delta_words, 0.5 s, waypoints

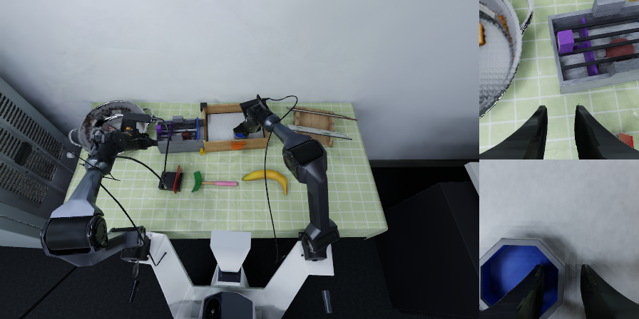R 52 881 596, -11 95 30, 93 -1 37, 26. L -319 755 468, 7 83 56, 99 0 -12, 20. Camera 938, 2 89 46, 100 -2 0

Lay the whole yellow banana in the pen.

R right 2 up 63 near 8 ccw 2 open 38 L right 0 tipaway 0 open 1
